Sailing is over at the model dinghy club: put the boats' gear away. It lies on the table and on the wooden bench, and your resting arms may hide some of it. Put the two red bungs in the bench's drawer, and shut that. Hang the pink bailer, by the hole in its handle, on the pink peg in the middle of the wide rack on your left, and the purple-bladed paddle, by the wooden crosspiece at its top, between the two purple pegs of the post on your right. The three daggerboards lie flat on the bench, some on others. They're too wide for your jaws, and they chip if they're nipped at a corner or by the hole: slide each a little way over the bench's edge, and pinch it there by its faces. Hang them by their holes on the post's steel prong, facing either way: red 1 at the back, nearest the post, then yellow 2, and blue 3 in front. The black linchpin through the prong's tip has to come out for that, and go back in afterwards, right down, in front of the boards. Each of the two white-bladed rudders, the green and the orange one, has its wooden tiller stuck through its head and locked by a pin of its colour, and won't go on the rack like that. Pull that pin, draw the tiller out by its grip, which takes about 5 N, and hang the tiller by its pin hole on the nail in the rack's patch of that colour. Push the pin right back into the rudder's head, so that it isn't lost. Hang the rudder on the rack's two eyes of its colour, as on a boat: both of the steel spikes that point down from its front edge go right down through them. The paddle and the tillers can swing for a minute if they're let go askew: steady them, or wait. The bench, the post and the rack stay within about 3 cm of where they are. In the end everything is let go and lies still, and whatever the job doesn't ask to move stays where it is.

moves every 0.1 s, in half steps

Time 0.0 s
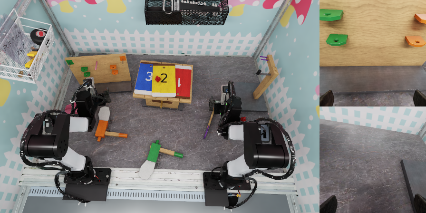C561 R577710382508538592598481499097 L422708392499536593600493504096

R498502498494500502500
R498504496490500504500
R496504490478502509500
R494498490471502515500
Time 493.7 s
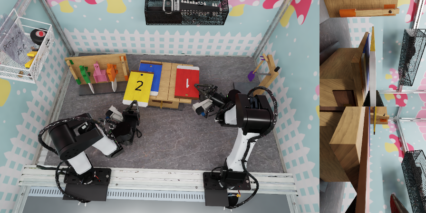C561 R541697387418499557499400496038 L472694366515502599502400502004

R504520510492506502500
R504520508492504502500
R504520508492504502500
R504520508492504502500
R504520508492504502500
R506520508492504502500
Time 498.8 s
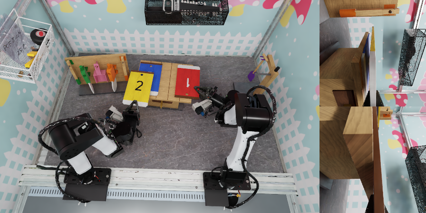C561 R542700389419500559500400500005 L472694366515502599502400502004

R506490498
R508470498
R510452496498500502497
R509430512490502508497
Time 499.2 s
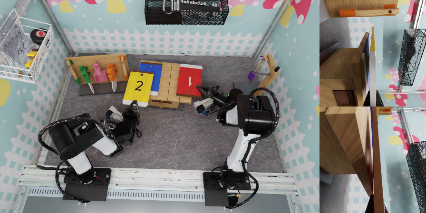C561 R545698390422502562499400503005 L472694366515502599502400502004

R505414526487504513497
R502402554479508519497
R505400572473514523497
R506408580465518528497
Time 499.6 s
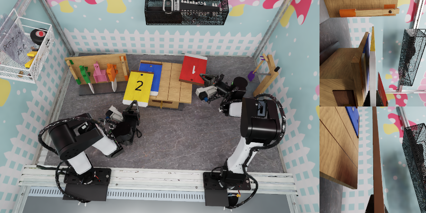C561 R548685400427503569507401512005 L472694366515502599502400502004

R508416578459520530497
R511430558459520532497
R514438537459522534497
R522458507464522536497
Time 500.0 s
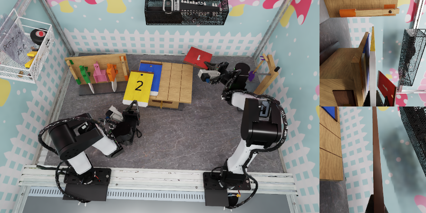C561 R553680410438510578523408531005 L472694366515502599502400502004

R530464491466522536497
R537466480472522535497
R543470474474524535497
R543476470474526537497
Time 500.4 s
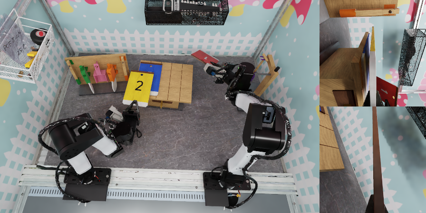C561 R561680409449517585542419542005 L472694366514502599502400502004

R539478470476524537497
R537478472478524537497
R539474474480526537497
R539476474482526539497
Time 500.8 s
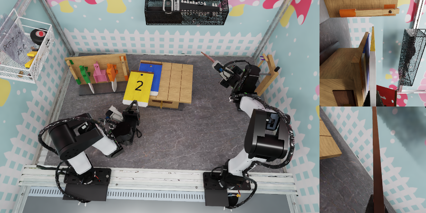C561 R571682406462525589561434544005 L472694366514502599502400502004

R539474472482528539497
R537476474484528539497
R537476474486528539497
R535478474488530539497
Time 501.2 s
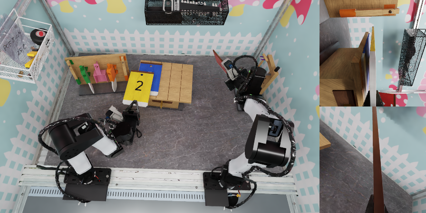C561 R580683402475532591578451538005 L472694366514502599502400502004

R537482472488530539497
R533488468490532539497
R529494467490532539497
R524500465492532536497
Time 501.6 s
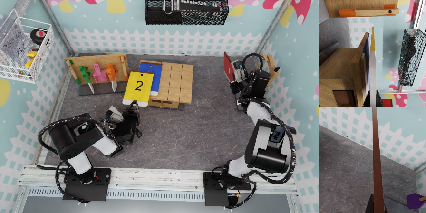C561 R587687397488540591591469526005 L472694366514502599502400502004

R524500465494534536497
R526500465496536536497
R526500465498538536497
R529498469502536534497
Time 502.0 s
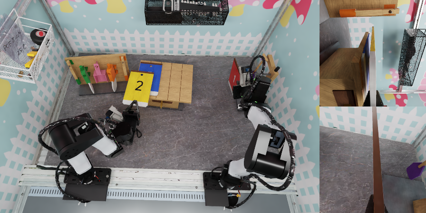C561 R594693390501549587599485507005 L472694366514502599502400502004

R527496473503534530497
R515486483507524524497
R512476491511516518497
R512470497515510513497
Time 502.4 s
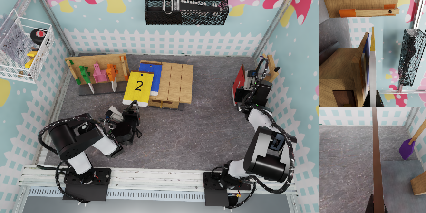C561 R599697386509554584600495492005 L472694366514502599502400502004

R512468499514506509497
R502466504514502507497
R496464508516498505497
R500464510516496503497
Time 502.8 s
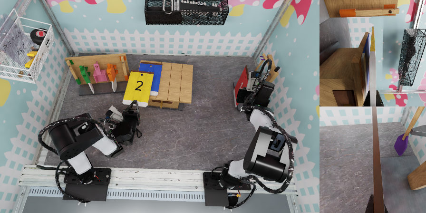C561 R601698384511555583599498488005 L472694366514502599502400502004

R506462510516496501497
R508462510516496501497
R511462512516496499497
R513462513516496497497
